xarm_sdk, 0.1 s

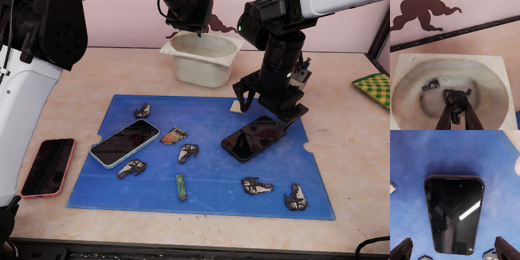R 299 -129 67, 6 4 -100, -76 -65 -7, 92. L 556 11 156, 62 -32 -72, -36 -93 11, 13. Camera -154 -1 445, 74 3 -68, 4 -100 0
right.set_servo_cartesian([298.5, -129.1, 67.5, -176.0, -0.6, -49.5])
right.set_gripper_position(843)
left.set_servo_cartesian([555.8, 11.3, 155.8, 171.5, -43.5, -15.3])
left.set_gripper_position(118)

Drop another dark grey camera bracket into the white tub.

right.set_servo_cartesian([289.3, -118.7, 57.3, -180.2, -0.1, -49.9])
right.set_gripper_position(850)
left.set_servo_cartesian([570.8, 8.2, 142.7, 170.6, -45.8, -14.7])
left.set_gripper_position(0)
